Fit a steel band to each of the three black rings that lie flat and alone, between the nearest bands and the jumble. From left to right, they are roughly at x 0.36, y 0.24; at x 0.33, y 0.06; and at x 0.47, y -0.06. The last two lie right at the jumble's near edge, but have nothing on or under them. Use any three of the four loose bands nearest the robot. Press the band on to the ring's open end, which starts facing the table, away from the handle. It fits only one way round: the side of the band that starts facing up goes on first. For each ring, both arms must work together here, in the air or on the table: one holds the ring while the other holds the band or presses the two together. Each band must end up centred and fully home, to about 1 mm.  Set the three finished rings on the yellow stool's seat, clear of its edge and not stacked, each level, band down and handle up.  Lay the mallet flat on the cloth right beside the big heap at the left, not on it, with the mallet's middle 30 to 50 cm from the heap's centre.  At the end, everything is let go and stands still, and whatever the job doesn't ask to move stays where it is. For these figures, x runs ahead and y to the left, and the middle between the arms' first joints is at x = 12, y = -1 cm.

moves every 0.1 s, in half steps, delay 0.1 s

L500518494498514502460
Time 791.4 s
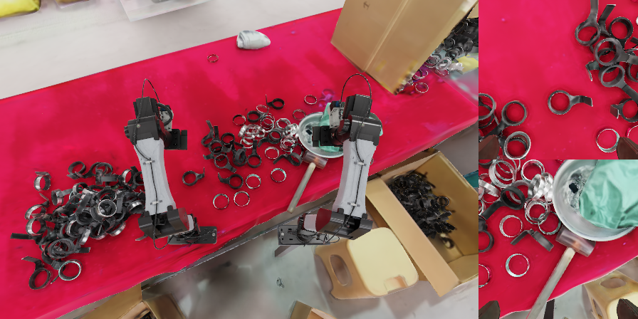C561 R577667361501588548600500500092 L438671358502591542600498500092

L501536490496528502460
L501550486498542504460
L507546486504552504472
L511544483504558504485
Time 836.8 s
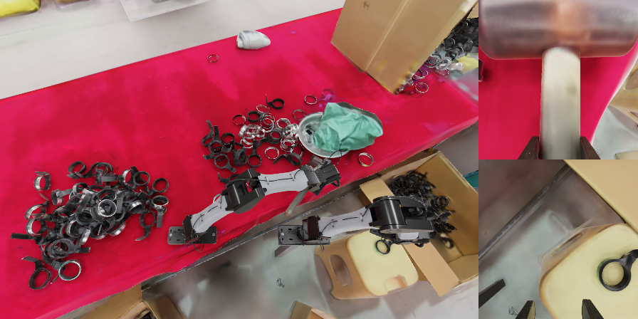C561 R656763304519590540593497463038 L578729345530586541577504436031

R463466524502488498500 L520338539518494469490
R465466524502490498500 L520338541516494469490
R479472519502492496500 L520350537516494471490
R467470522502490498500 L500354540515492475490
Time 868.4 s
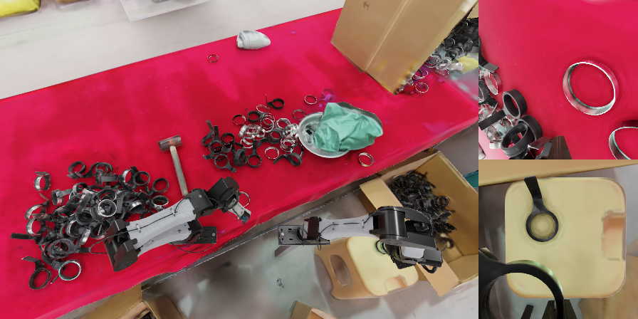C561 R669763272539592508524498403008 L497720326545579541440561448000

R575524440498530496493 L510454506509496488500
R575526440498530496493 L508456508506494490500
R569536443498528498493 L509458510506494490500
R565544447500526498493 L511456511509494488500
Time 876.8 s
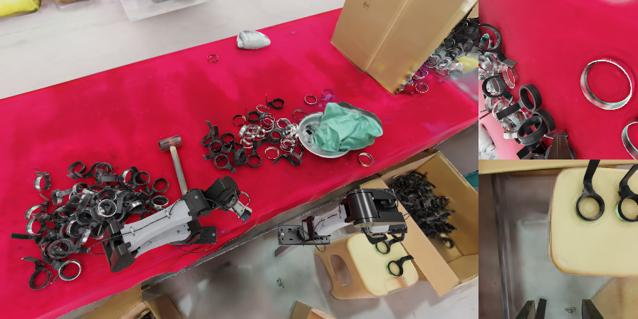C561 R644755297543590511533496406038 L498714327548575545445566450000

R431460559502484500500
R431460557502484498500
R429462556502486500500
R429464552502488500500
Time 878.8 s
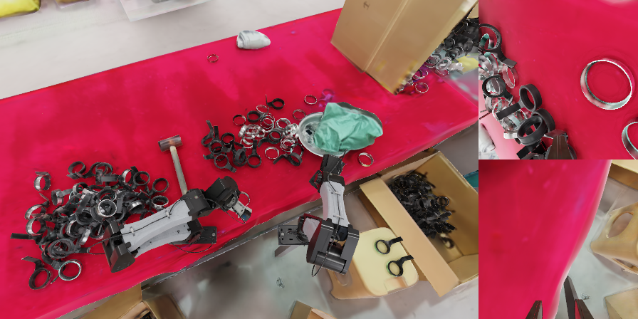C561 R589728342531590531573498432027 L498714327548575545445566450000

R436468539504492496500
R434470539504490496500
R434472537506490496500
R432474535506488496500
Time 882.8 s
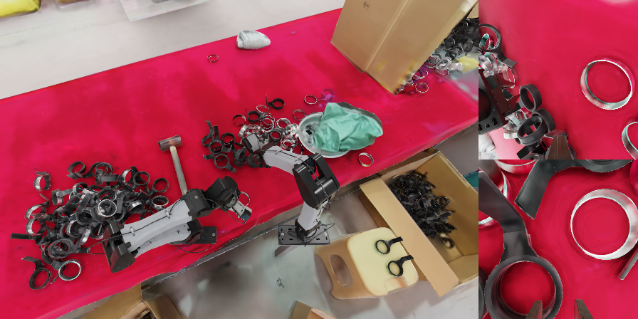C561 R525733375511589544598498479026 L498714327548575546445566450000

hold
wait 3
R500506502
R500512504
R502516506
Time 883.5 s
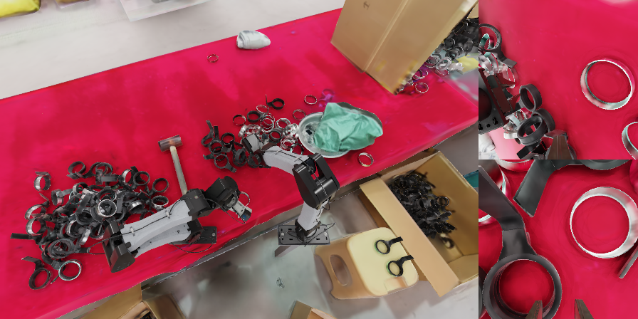C561 R525733375512589543598498479026 L498714327548575546445566450000

R500514508
R500518508
R502524508
R504528508
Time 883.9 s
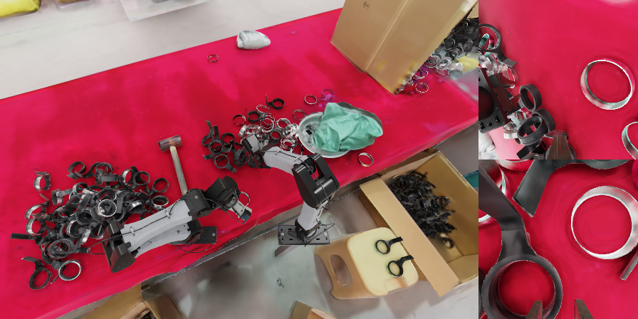C561 R525734375511589544598498479026 L498714327548575546445566450000

R504526506
R502518506
R502512506
R502510506
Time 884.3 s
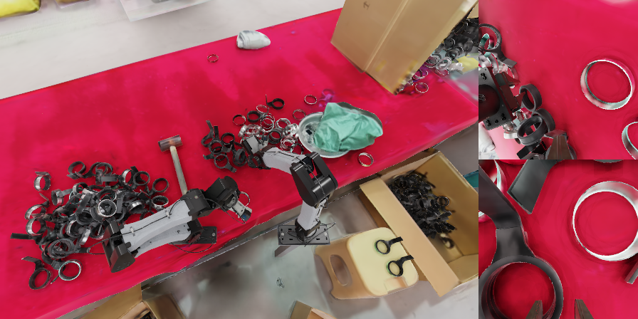C561 R525736375511589544598498479026 L498714327548575546445566450000

R502510506
R502510506
R500510504
R500506502
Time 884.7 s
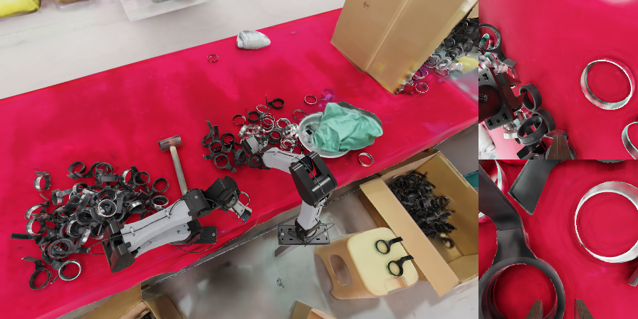C561 R524737375511589544598498480026 L498714327548575546445566450000

hold
hold
hold
R502500502502500502474
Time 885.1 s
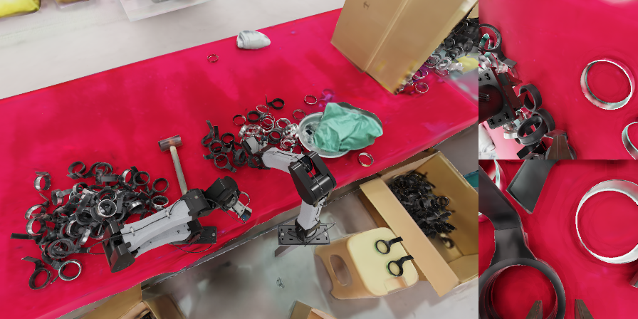C561 R524738375511589544598498480026 L498714327548575546445566450000

R502500502502500502474
R502500500500500500492
R502500496498500500494
R502500498498500500494
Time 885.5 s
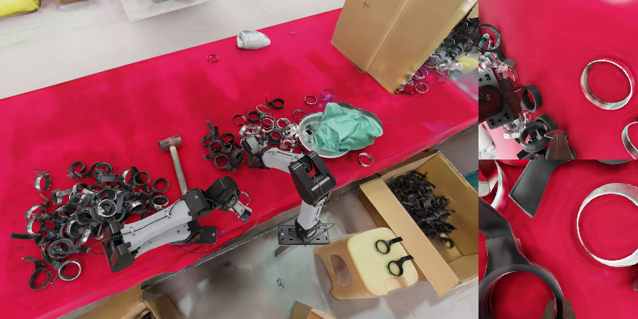C561 R524738376511589545598499480007 L498714327548575546445566450000

R502500498498500500494
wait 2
R502486498502500502494 L498500496498496500500
R504472500506500504494 L496498492496494502500
R510466495506500504494 L493498486494490502500
R516458493506500504494 L493492486494486500500
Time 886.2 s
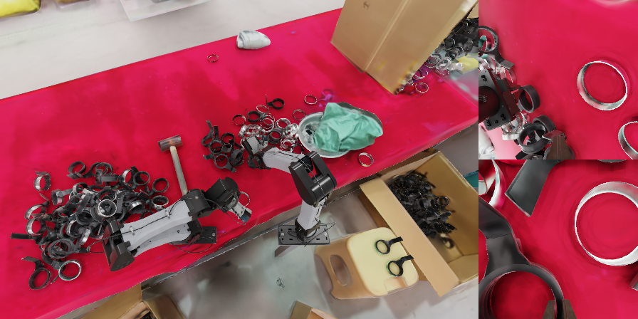C561 R525737375511589544598499479007 L497715326547576544443565449000

R506444506510500505494 L493486488496482498500
R495436520514498507494 L493482488496480498500
R487422523514498507494 L491482488498478496500
R483402527514500507494 L489482489498478496500
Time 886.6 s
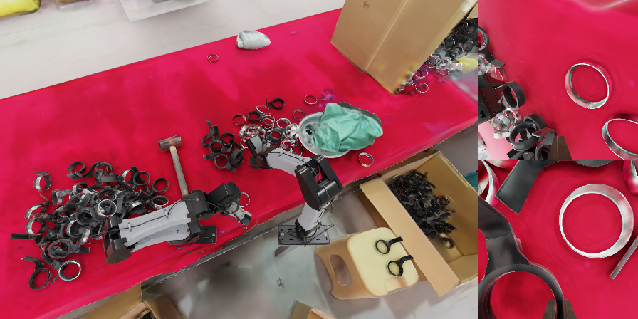C561 R528734374511589544598498479007 L496715322543579544443561446000

R477384521514494507494 L487484489500476494500
R473378513514488507494 L488482491500476494500
R466406490514472507494 L488482491502476492500
R457434478514458509494 L488480491503476490500
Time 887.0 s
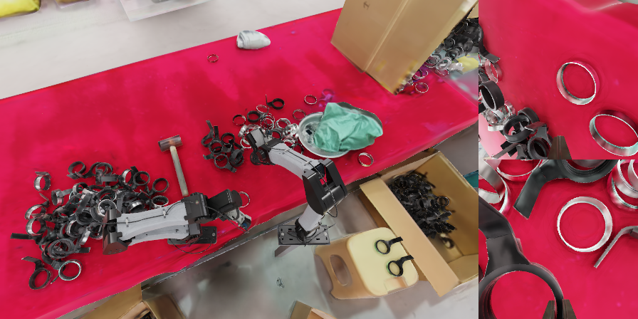C561 R528723373510590543598498482007 L494714318539580546445560442000

R452458460510448505494 L488480491505476490500
R453480446506444502494 L488480493507476488500
R453488444504444500494 L488484493507476486500
R453488444504442502494 L488488495507476486500
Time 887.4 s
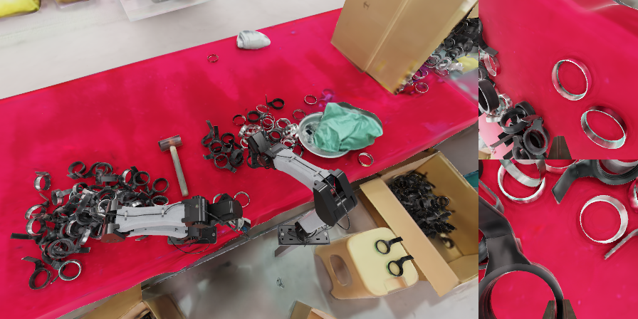C561 R523718367498589546600499505007 L492714315537579550448562441000

R451486445506442502494 L492496504507478486500
R451486443506442502494 L495506512505480488500
R451486443506442502494 L495516516504484494500
R453486444504442504494 L495528516502490498500
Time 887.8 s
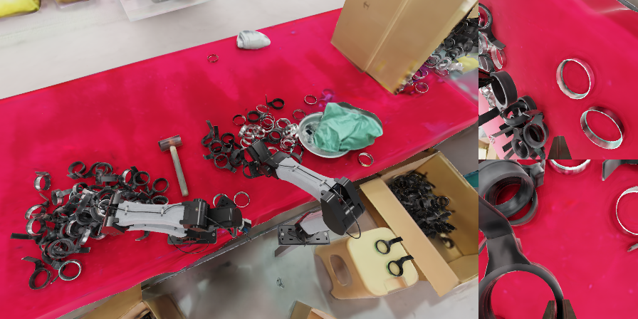C561 R518719357487590542595499533007 L493712314538575554456566439000

R453486444504442504494 L491536514502492502500
R451486441504442504494 L491538514502494504500
R451488439506442504494 L489538513502496506500
R453488440504442504494 L489538513500498508500
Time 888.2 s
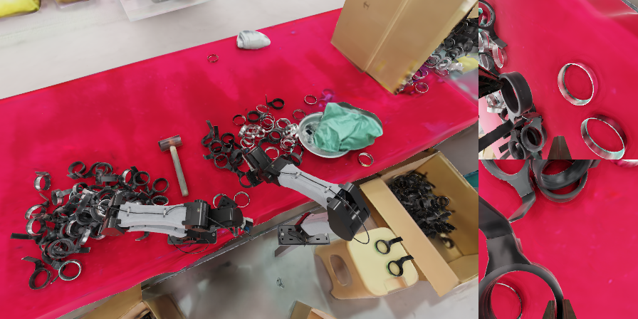C561 R512720348476590536582499557007 L494715315539573555460568438000

R464486458504458506494 L488532507500498508500
R468494464504464506494 L490530503500500508500
R472502465504468506494 L492530502498500508500
R470506464504468506494 L492530502498500508500
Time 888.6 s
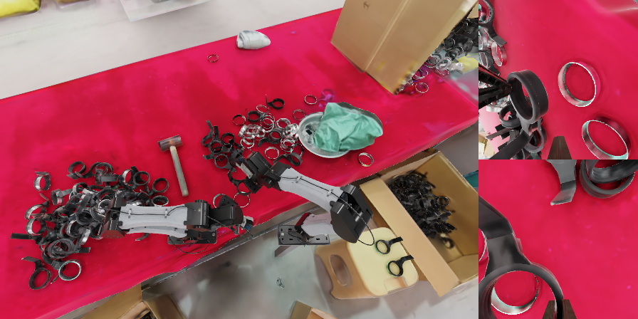C561 R509721342470591530568499573007 L494717317539573557461569439000

R473500473504472506494 L490530501498500508500
R477500481504480506494 L488530501498500508500
R479500487506486506494 L488528501498500508500
R482502491504490506494 L488526501498500508500
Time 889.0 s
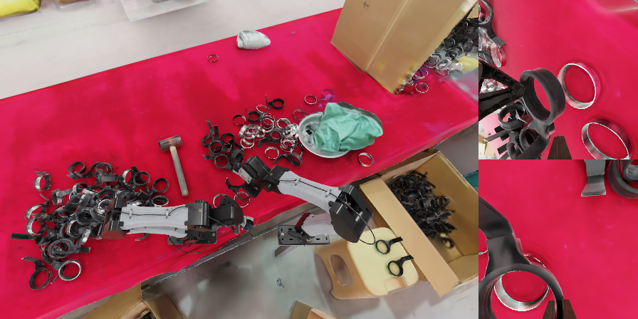C561 R507724338467591526560499580007 L494718317539573557460569439000

R484504491504492506494 L490526501498498506500
R484506493504494506494 L490526501498498506500
R484508493502494504494 L490526501498498508500
R486502493502494504494 L488526501498498508500
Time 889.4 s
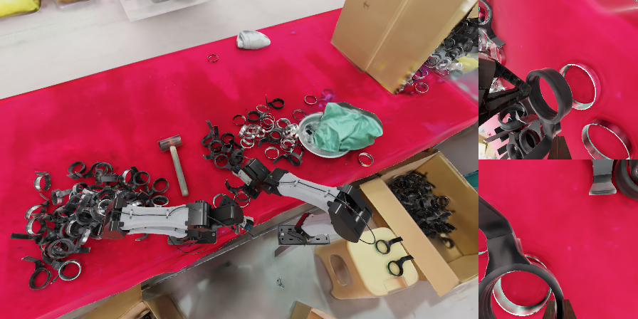C561 R506726338465590527559498581007 L494718317539573557460569439000

R486498493502494504494 L488526501498498508500
R486498493502494504494 L488524501498498506500
R484496495502494504494 L488522499498500506500
R484494495502496504494 L490518499498500506500
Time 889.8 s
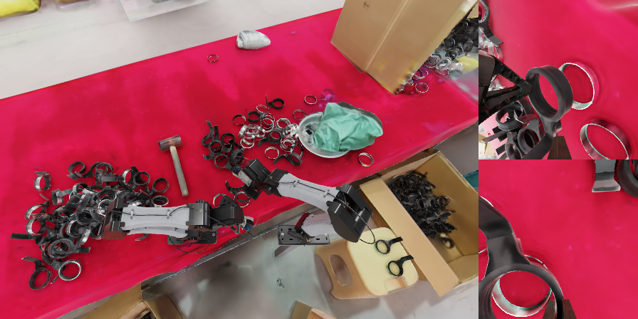C561 R506727338465590527558498581007 L494719317538573557460568439000

R484494495502496504494 L496510500
R488494495 L498506500
R492496498
R496496500
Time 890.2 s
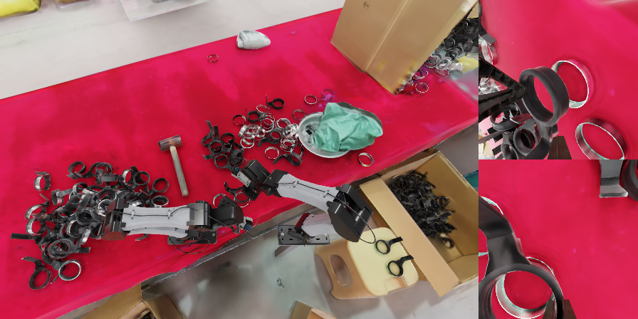C561 R505727337464590526556498583007 L493721317536574556459567438000

R496496502
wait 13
R498512498 L504510504
R496524494504500500494 L507522510
R503538490 L507532514
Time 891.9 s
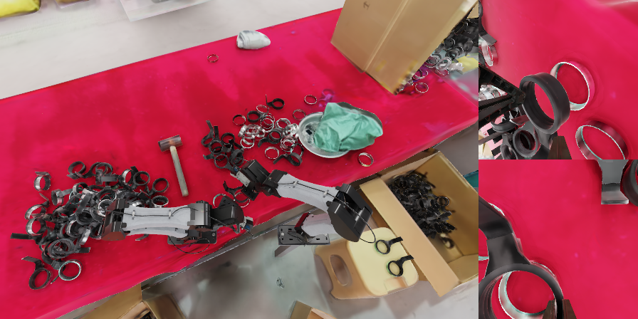C561 R503726337461588528556499583007 L494722318537574556460567438000

R519554485496500492494 L507534512
R525550487495502490494 L504524506498504504500
R525544489497502490494 L504522502498504504500
R520540493498502492494 L506520502
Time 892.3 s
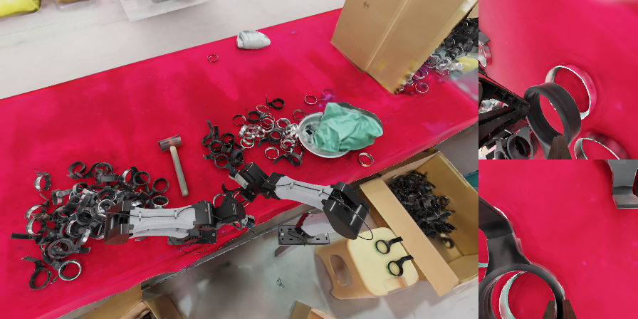C561 R501730337460587528555499583007 L495727320536574557460567438000

R522542491498502492494 L506520504
R523538489496502492494 L502516502
R525532489496502492494 L502514500
R522526491496502492494 L502516500
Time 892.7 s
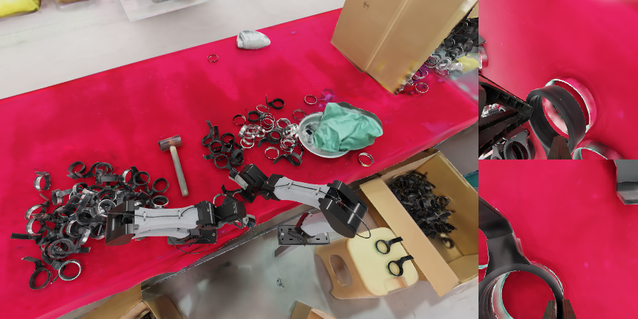C561 R501733337460587528555499583007 L496729321536574557460567438000

R522524491498502492494 L502518500
R520522491498502492494 L500518500
R522522491498502492494 L500510498
R516516495498502494494 L500504498
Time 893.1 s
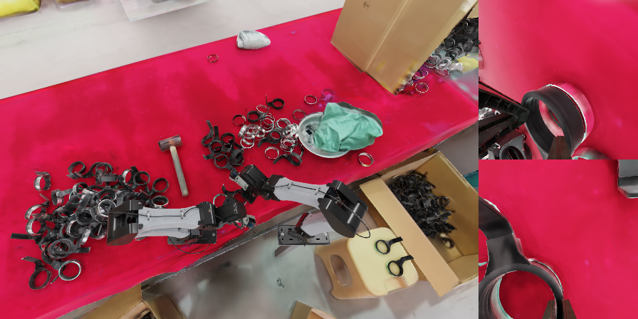C561 R502734336461588527555499583007 L496732322536574557459567438000

R510510497
R506506500
R504504500
hold
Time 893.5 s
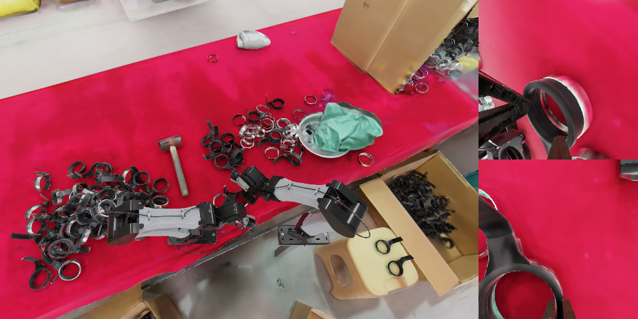C561 R504735336463589527556498583007 L496733322535574557459567438000

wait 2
R502502500 L500504500
R502504500 L500510500
L498518500
L496520500
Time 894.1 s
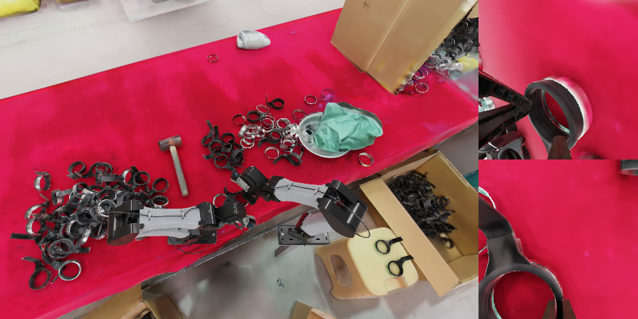C561 R504736335463589527556498583007 L497733322537574556459567438000

R500502500 L494520498
R500506500 L494518498
R500510500 L492518496
R502514498 L488522495
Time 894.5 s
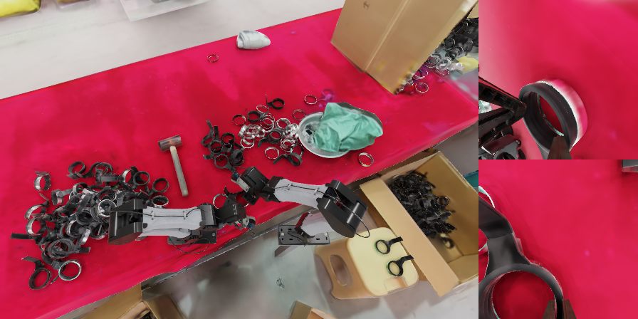C561 R504736335463589527556498583007 L497735322537574556460568438000

R504518498 L484524495
R504522498 L484526493
R504516496 L486520493
R506516494 L486520491498500506500
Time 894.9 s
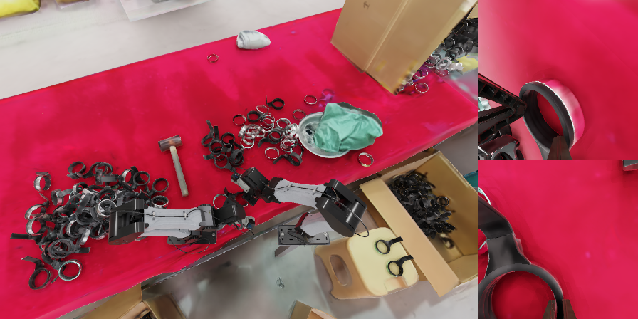C561 R504738336462588528556497583007 L496737322537573558461569439000

R506516494 L488520491496500506500
R506516494 L488518491496500506500
R506516494 L488520491496500506500
R506516494 L489520489496502506500
R508516494 L488518491496502506500
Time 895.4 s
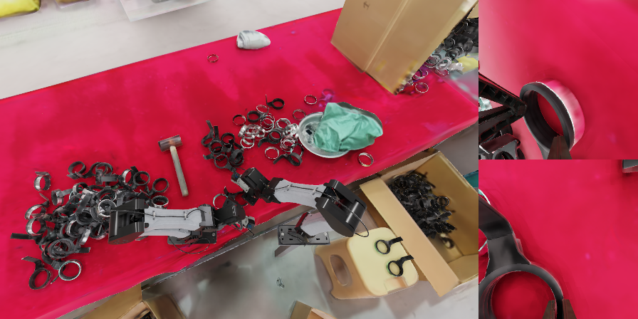C561 R504738336462588529556497583007 L496737322537572558461569439000

R506516494 L488518491494502506500
R506516494 L500500492496502500500
R506516494 L514482495496502496500
R494480504500500500494 L503448476496502494500
R481444513502500504494 L492416460494502494500
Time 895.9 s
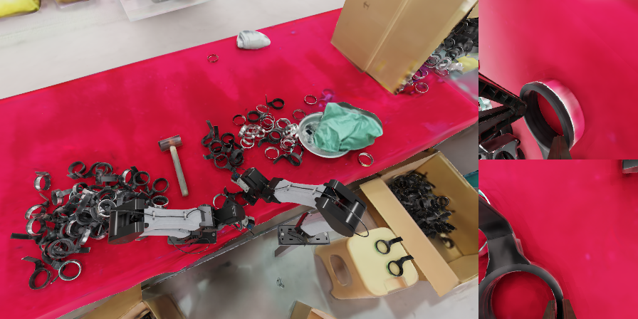C561 R504738336462588529556497583007 L495737321536574558459568439000

R481400513504500506494 L494396460497498486500
R479360517507500510494 L514376471501492472500
R483346521511502517494 L513392483503488472540
R491358522513504517494 L508410490503486476540
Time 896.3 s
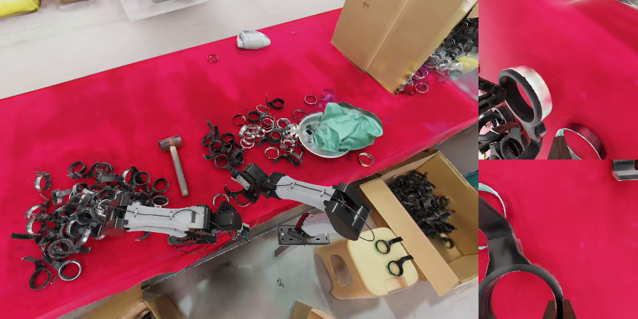C561 R505727335466590526556498583007 L491727313535578552452563439009

R505380514509506512494 L506418494503486478540
R531402518507512510494 L508420494503488478540
R549414523507518510494 L508422494503488478540
R561422521507520510494 L508424494503490478523
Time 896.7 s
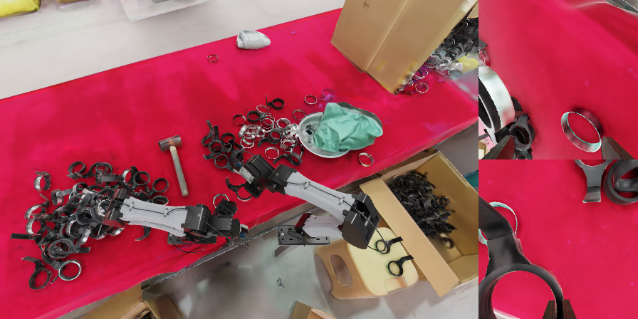C561 R509713336465590528560498580007 L489719310535577553453564439076

R565436519507522510494 L508428496503490480508
R569450520507522510494 L508430496503490482500
R573462518508520508494 L508434496503492482500
R575476512504518506494 L510442499503492482500
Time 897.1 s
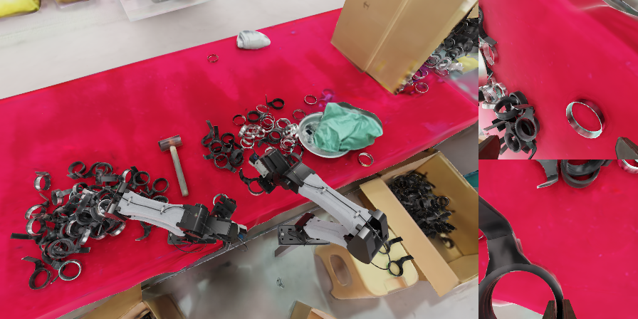C561 R522707339469588535572497569007 L488713308536576554455565438091

R578488504502516504494 L512452503503492482500
R578498500500516502494 L512456505503492484500
R576498500500514504494 L512462505503494486500
R576498500500514504494 L512464505503496488500
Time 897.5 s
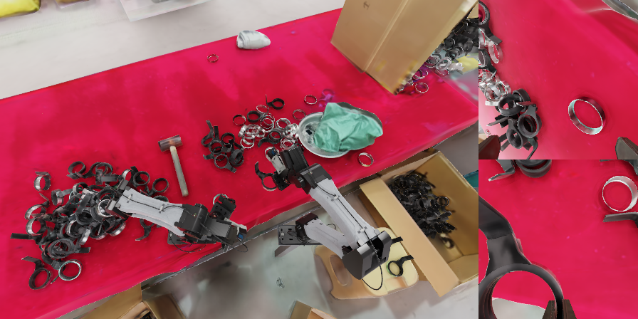C561 R538705342475588541583497556007 L487710308537576554457565437091

R572498500500512504494 L512466505503496488500
R570500498500510504494 L512466505503496488500
R570500498500510504494 L512466505503496488500
R568500497502510502494 L508474504503496490500
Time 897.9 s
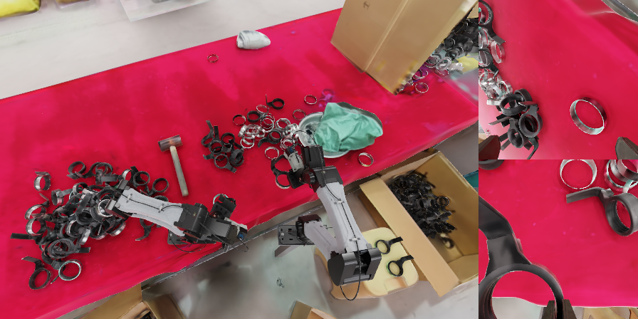C561 R553706343482589542591498542007 L488708308538575554459566437091

R568500495502510502494 L504486504502498494500
R569504491502510502494 L502492502
R567506491502512504494 L500496500
R565512487502512504494
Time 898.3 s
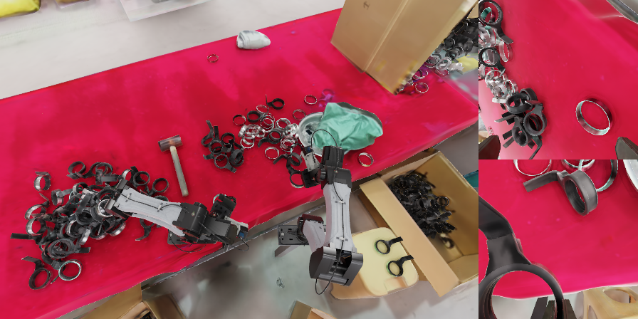C561 R568707343489589544596498528007 L489706308540573556462568437091

R563514485502514504494
R563514483502514504494
R563516481504516502494
R565518479504516502494
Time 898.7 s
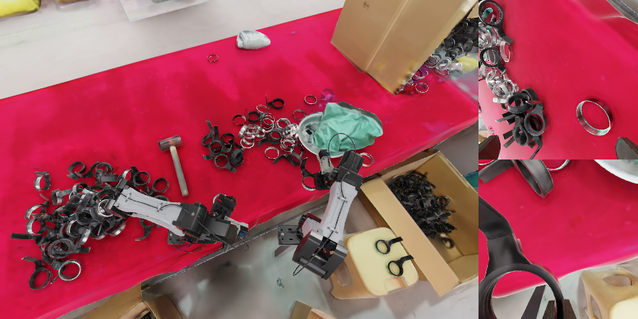C561 R581711339495590544599499512007 L489706308540573556462568437091

R565518479506518502494
R563520477506518500494
R559522473506520500494
R558524469506520500494
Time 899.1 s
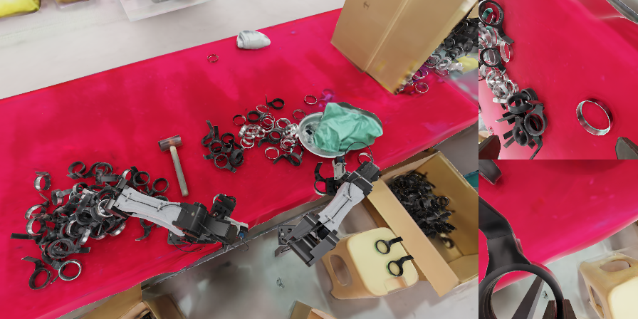C561 R594715334503590543600499495007 L489706308540573556462568437091

R556528465506522500494
R554528463506522500494
R550528460506520500494
R548530458506520500494
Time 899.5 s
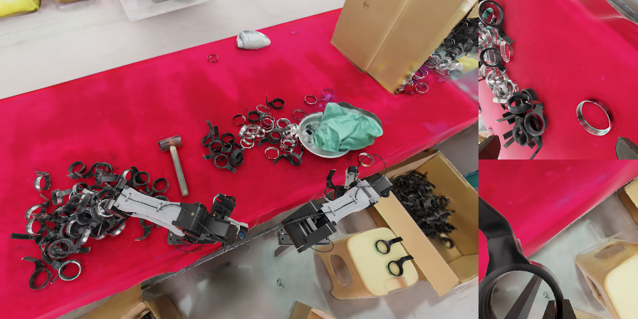C561 R605721326511590541597499477007 L489706308540573556462568437091

R546532456506522500494
R544532456506520500494
R544530456506522500494
R544532456506522498494
